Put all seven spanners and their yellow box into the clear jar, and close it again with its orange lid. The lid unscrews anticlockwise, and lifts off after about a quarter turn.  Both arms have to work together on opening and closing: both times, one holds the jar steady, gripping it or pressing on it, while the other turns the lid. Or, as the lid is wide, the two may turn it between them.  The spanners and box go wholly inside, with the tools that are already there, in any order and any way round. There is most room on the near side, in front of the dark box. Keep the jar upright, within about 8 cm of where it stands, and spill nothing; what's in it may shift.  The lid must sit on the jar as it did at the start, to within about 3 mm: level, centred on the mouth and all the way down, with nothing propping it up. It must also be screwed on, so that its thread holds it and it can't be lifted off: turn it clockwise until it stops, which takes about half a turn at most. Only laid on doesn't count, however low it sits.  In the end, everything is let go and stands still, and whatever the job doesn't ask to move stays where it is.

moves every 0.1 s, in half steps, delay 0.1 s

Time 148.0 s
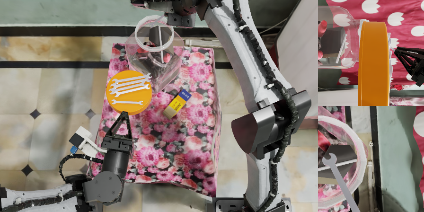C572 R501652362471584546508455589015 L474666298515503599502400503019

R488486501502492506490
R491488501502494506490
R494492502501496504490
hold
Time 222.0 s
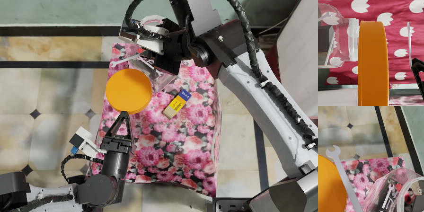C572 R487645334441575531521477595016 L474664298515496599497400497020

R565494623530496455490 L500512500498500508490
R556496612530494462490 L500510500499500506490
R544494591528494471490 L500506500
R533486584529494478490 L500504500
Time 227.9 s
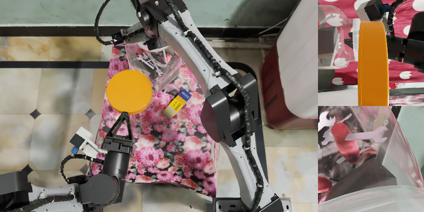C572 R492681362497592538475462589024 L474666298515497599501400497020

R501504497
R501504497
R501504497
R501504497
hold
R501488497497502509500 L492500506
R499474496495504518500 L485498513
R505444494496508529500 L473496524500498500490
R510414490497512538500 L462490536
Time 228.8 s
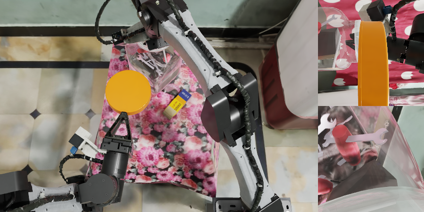C572 R491681362493593536477463590024 L472667300514498599502400498020

R518378495505516545500 L450484547501498497490
R528344502514522551500 L444484553
R530322508524532556500 L435486561500502500490
R526316516531540559500 L432490567500504500490
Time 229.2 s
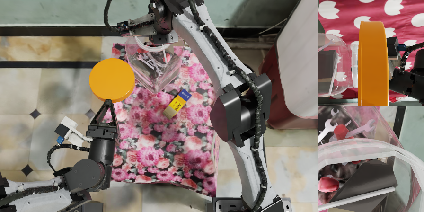C572 R496671361480592535492463592024 L461664309508497600501400497020

R513342508535552558506 L439492564498506501490
R504370502540564558506 L450492558498508501490
R497414478537578554512 L467492547497512499490
R490432471539590553508 L473492543499512498490
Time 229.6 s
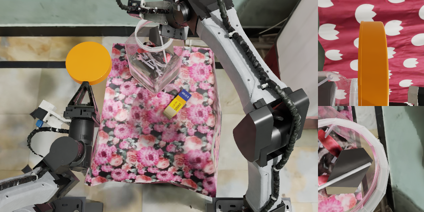C572 R500661358475584549526457587032 L448664319503498600502400498020

R476446458540596550513 L486488532501512497490
R475452454541600552509 L492482527502510496490
R484464453541602552513 L502478518504510495490
R496472452541604552508 L506474513505508494490
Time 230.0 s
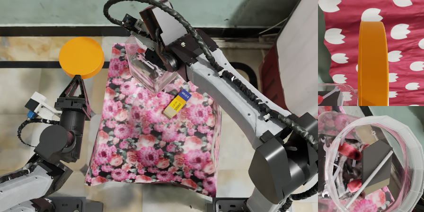C572 R494668344488578562561457566048 L444665323506502600503400501020

R503482454541604552510 L507474507508506494490
R507490454542604554506 L505472507508504494490
R514504454542604554506 L502470506508500494490
R518518456541602552500 L500470507508500494490
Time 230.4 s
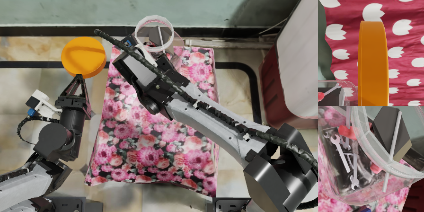C572 R492676331507571570588463529059 L445665323509502600503400502020

R525540459537602550500 L500472507508500494490
R533566456532600546500 L498482504507500495490
R541580454528598541500 L498490501
R543582453529596538500 L500494500
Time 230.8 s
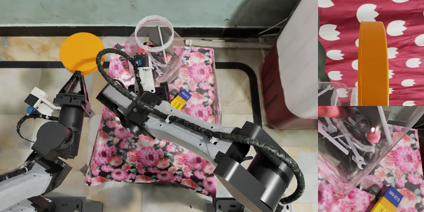C572 R493690323526568569596478485060 L445663324508499600502400499020

R538570459528586534500 L500496500
R529558468528576530500
R515534480527562528500
R511522488525550522500
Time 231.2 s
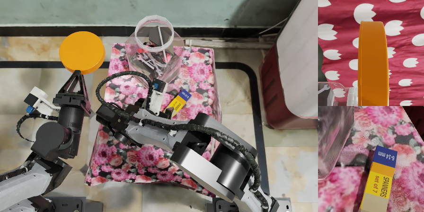C572 R498707316544568559585489449060 L445662324509498600501400498020

R505510494520536515500
R501504497514524510500
R498492501512514506500 L500504500
R498484501509506503500 L500504500
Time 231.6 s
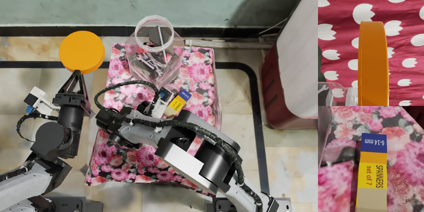C572 R499712314549567556578496437060 L445662324509497600500400497020

R498478504508504502500 L500504500
R498476504508502502500
R499476506507502500500 L500504500
R499476506506500501500
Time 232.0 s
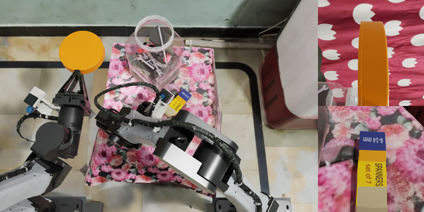C572 R499712314549567556577497436060 L445662324509497600500400497020

R499478506 L500504500
R499480506
R497480507
R497480507
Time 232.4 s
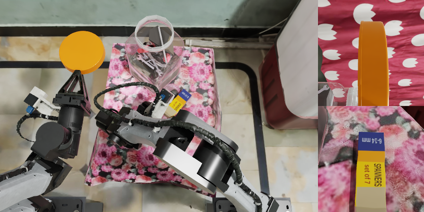C572 R499712314549567556577497436060 L445662324509498600501400498020

R496482505
R496486505
R497492502
hold
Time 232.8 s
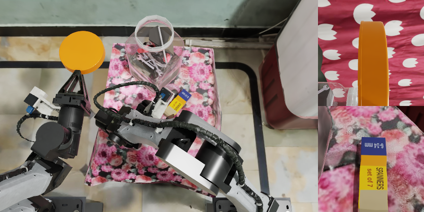C572 R499710315549566557577499436060 L445662324509498600501400498020

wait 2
R501516509501502502500
R504528519502502503500
R510540525
R515552526502504503500
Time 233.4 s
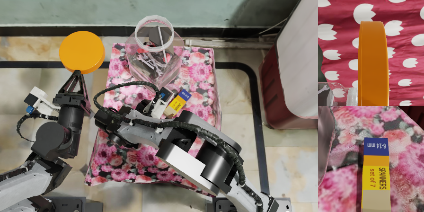C572 R497710316547566558577502436060 L445662324509498600501400498020

R525566522
R529578517497502495500
R527582508495500493500
R521578502495500493500
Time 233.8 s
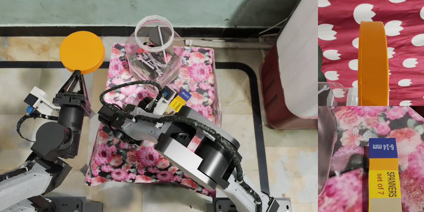C572 R499716319547566558576504435060 L445662324509498600501400498020

R519570499495500493500
R517562500495500493500
R519554499495500493500
R520550498494500492500
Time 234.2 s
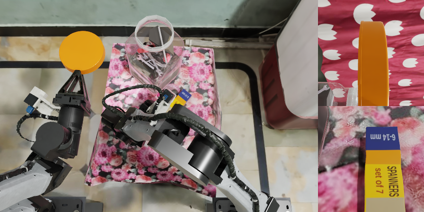C572 R499722319547566558576504435060 L445662324509498600501400498020

R522544497494500492494
R524540496494500492494
R522534497494502492472
R522532497494502492476
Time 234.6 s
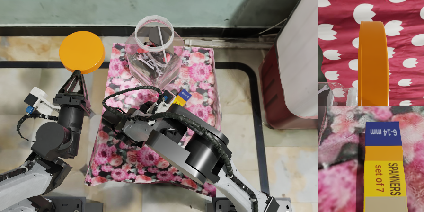C572 R499723319547566558576503435044 L445662324509498600501400498020

R522532497494502492487
R522530497495502493500
R519528496494502495500
R515528494493502497500
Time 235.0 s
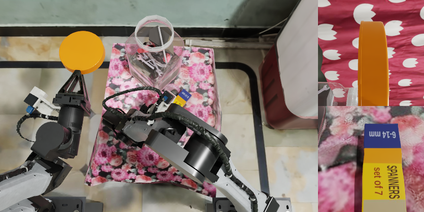C572 R500724319548564559576502435031 L445662324509498600501400498020

R514526493492502498500
R512526492493502500500
R512526492491502501500
R512526492491504501500
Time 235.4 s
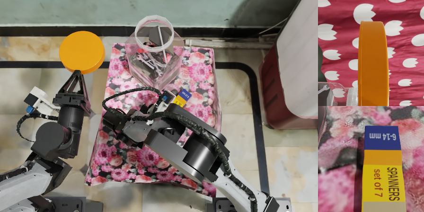C572 R500724319549563560577501436031 L445662324509498600501400498020

R510526490492504503500
R510526490492504503500
R510526490492504503500
R510526490492504503500
R510526490492504503500
R510526490491504501500
R510526490492504503500
R510526490491504504500
R510526490491504504500
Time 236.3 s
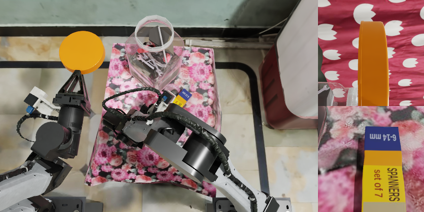C572 R501724319549563560577501436031 L445662324509498600501400498020

R510526490491504504500
R510510490491504504500
R510494490491504504500
R515490490491504504530
R519486489491504504530
R517490486489504502516
R505490489493502505500
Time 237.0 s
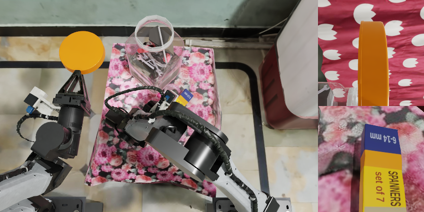C572 R504725319552564557575498434060 L445662324509498600501400498020

R489490495497500507500
R488494496499498506500
R488500496499498506500
R489506498
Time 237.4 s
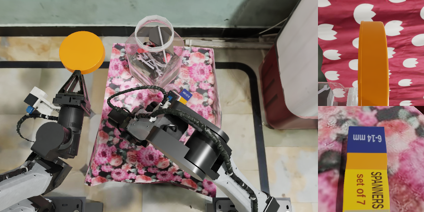C572 R505725318551565556575498434060 L445662324509498600501400498020

R489510498
R491514497
R492512496
R491506497
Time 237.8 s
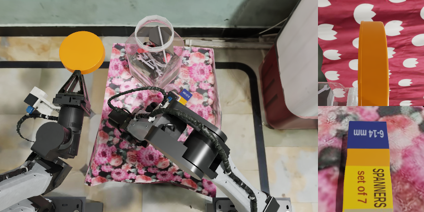C572 R504727318551565556575498434060 L445662324509498600501400498020

R491500497
R491498497
R491498497
R492496496
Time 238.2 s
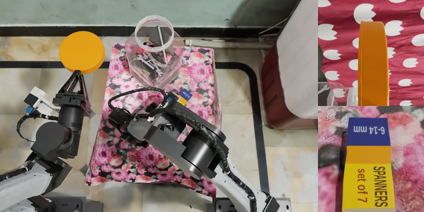C572 R504728318551565556575498434060 L445662324509498600501400498020

R492496496
R492496496
R493496497
R494494499
R496494501
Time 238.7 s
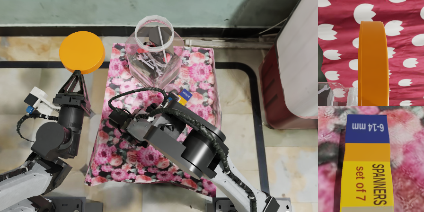C572 R504729318551566556575498434060 L445662324509498600501400498020

R497492502
R495492503
R495492503
R495492503
R497492502504500502471
R497494502502500503471
R497494502502500503484
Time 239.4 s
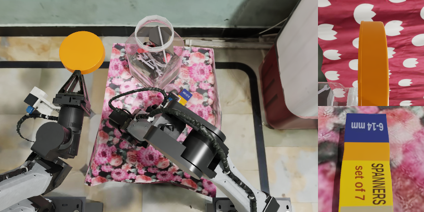C572 R504728318550566556575498434037 L445662324509498600501400498020

R497494502501500502494
R498498501500500500494
R500500500500500500494
R500500500500500500504
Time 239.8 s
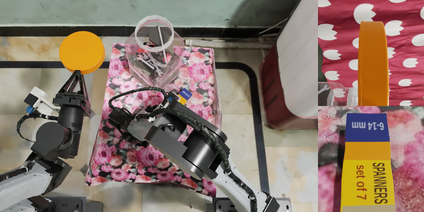C572 R504728318550566556575499434037 L445662324509498600501400498020

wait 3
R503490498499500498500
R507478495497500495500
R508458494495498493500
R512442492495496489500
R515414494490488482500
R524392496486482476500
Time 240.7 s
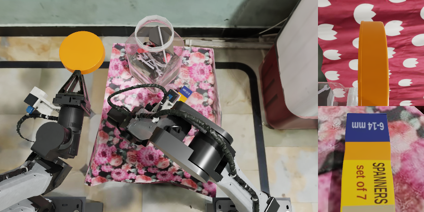C572 R504720318549566556576498435037 L445662324509498600501400498020

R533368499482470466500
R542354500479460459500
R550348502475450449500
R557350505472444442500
